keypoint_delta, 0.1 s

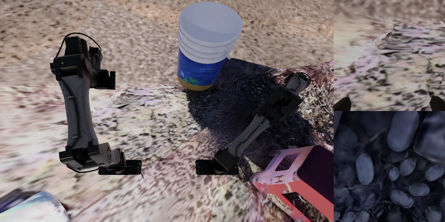R 604 879 502, 3 100 2, 82 -1 -58, 22. L -254 576 434, 1 89 45, 100 -1 1, 92. Camera 859, 1 88 47, 100 -1 0

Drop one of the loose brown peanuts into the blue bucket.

R500498500506499495490500507
